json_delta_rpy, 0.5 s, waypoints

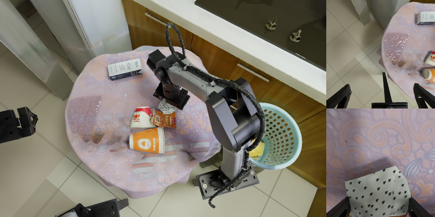R 321 -132 43, -7 -2 -100, -70 -71 7, 78. L 276 294 300, 45 -1 -89, -1 -100 0, 93. Camera 41 -23 806, 33 -9 -94, -26 -97 0

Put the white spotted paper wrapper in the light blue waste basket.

{"right": {"position": {"x": 14.0, "y": -0.8, "z": 49.3}, "rotation": {"roll": 1.5, "pitch": -3.2, "yaw": 0.1}, "grip": 0.80}, "left": {"position": {"x": -0.2, "y": 0.0, "z": 0.0}}}
